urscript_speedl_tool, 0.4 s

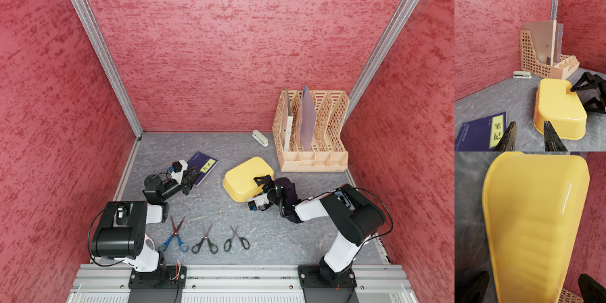R 153 843 476, -50 52 69, -30 -85 42, 92. L -118 709 472, 76 2 65, 65 -2 -76, 31. Camera 892, 1 78 63, 100 -1 0

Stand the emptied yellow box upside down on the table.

speedl(in_tool([0.004, 0.050, -0.098, -0.01, 0.00, 0.00]), a=5) # right
rq_move(0) # right
speedl(in_tool([0.000, 0.000, 0.000, 0.00, 0.00, 0.00]), a=5) # left
rq_move(166) # left
